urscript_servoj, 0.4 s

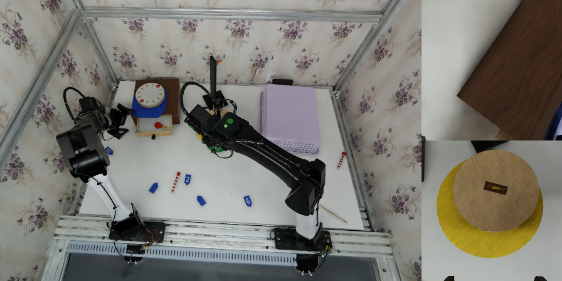R joints 56 112 115 -71 30 50, 309 20 240, 61 -1 -79, 0 -100 1, 55. L joints 28 118 80 -26 39 -37, 456 421 69, 59 -40 -70, 58 -39 72, 90. Camera -140 16 950, 50 3 -86, 5 -100 -1
servoj([0.9811, 1.9624, 2.0086, -1.2438, 0.5282, 0.8788]) # right
rq_move(97) # right
servoj([0.4846, 2.0591, 1.3878, -0.4575, 0.6776, -0.6537]) # left
rq_move(0) # left

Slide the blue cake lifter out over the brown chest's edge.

servoj([0.5086, 2.0011, 1.4225, -0.6269, 0.6323, -0.6289]) # left
rq_move(1) # left
